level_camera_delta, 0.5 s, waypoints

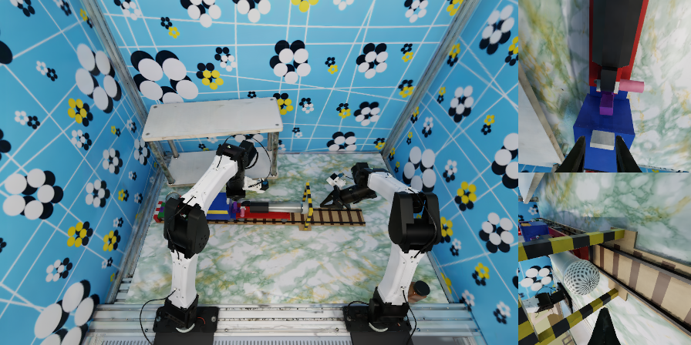R 244 803 491, -77 64 1, 64 77 -1, 0. L -97 738 496, -10 99 10, 7 10 -99, 30. Camera 894, -1 77 64, 100 1 0

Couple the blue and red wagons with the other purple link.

done
